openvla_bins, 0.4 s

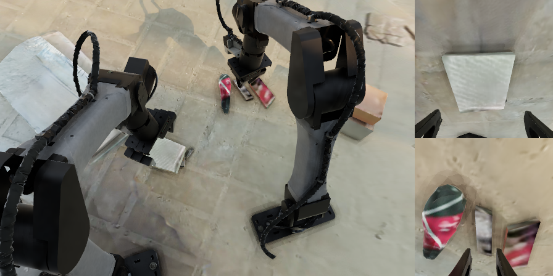R 107 -161 776, -3 43 90, 88 -42 23, 29. L -115 20 671, 21 43 88, 42 -85 32, 93. Camera 697, 2 -38 -92

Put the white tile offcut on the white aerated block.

128 128 128 128 129 128 82 128 128 128 128 128 128 254
